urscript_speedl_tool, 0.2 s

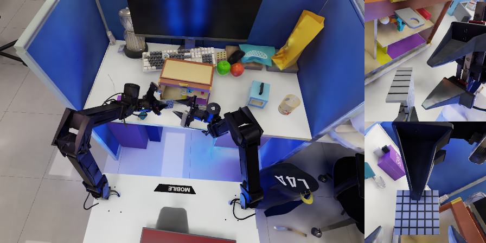R -12 803 519, -94 0 35, 18 -86 48, 56. L -64 791 523, 82 46 34, 52 -34 -79, 3. Camera 908, 2 88 48, 100 -2 0

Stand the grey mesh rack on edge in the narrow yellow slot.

speedl(in_tool([0.002, 0.004, -0.007, -0.01, 0.00, -0.01]), a=5) # right
rq_move(88) # right
speedl(in_tool([0.003, 0.000, 0.000, 0.00, 0.01, 0.01]), a=5) # left
rq_move(255) # left
